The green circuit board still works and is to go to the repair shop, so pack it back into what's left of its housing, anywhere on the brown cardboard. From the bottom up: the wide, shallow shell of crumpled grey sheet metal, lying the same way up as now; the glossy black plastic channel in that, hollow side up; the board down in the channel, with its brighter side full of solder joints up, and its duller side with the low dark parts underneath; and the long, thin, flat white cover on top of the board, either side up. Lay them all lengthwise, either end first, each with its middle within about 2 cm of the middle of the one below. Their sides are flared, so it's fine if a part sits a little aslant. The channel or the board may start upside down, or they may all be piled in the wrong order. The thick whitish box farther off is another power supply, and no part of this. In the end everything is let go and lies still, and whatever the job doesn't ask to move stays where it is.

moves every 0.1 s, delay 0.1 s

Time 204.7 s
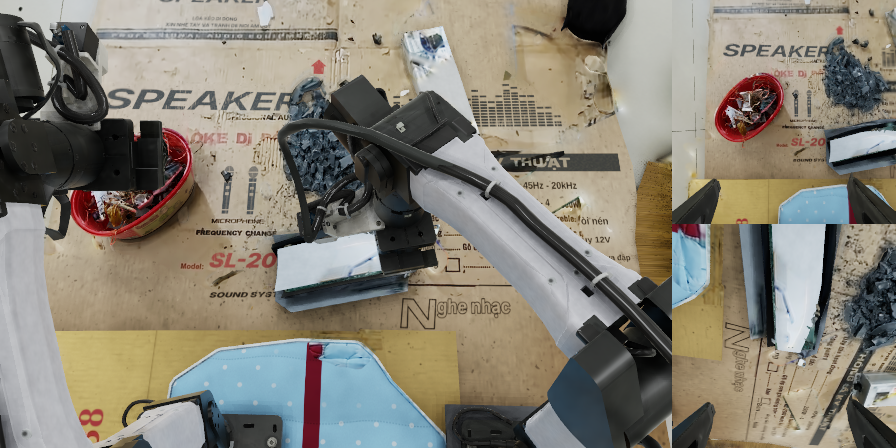C569 R509676312496600499479500598092 L431635322504589546600497498092

hold
hold
hold
hold
hold
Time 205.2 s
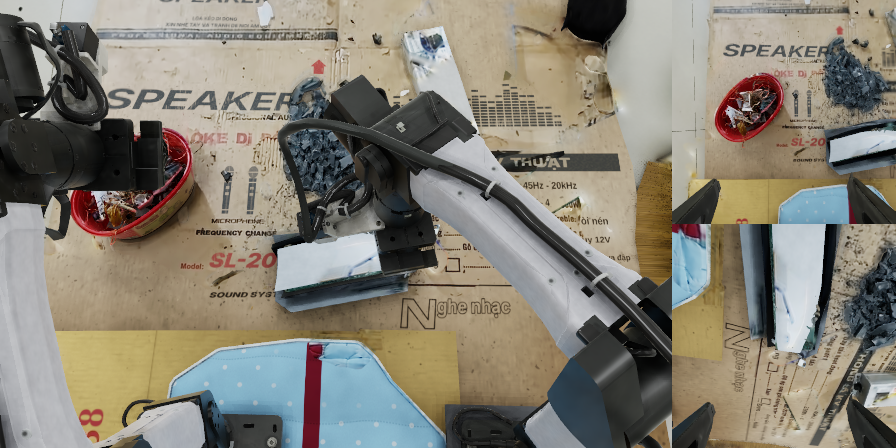C569 R509676312496600499479500598092 L431635322504589546600497498092

hold
hold
hold
hold
hold
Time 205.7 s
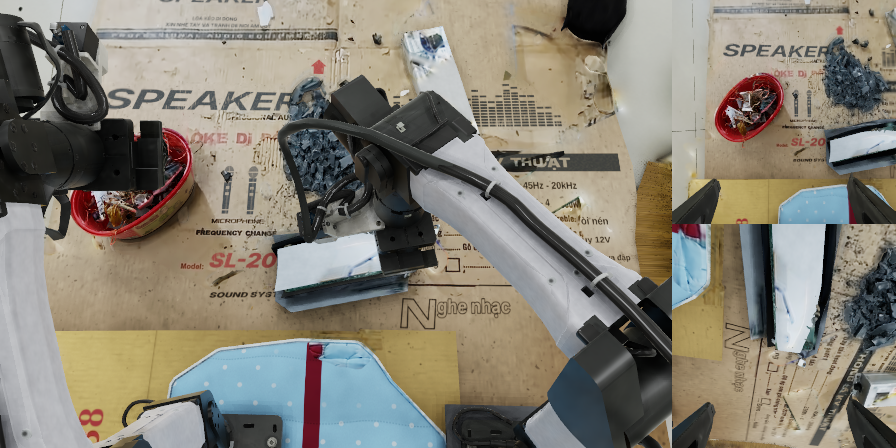C569 R509676312496600499479500598092 L431635322504589546600497498092

hold
hold
hold
hold
hold
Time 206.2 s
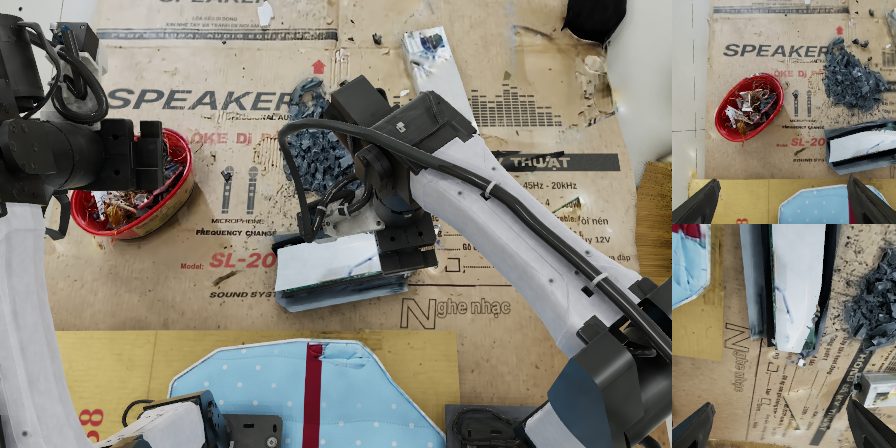C569 R509676312496600499479500598092 L431635322504589546600497498092

done
